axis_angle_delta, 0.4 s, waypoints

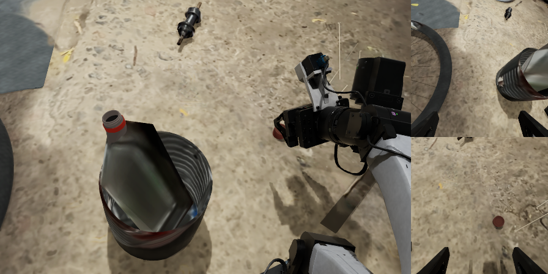R 249 -401 169, 64 -1 -76, -4 -100 -2, 75. L 218 169 251, 60 -50 -63, -40 -87 30, 95. Camera 0 -9 717, 42 -32 -85, -41 -90 14

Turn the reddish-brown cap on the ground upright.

right position: 0.0 -3.5 -8.7; rotation: -0.08 -0.99 0.08 13.7; gripper: 6.6
left position: -2.2 -12.0 -1.5; rotation: -0.72 -0.62 -0.31 27.6
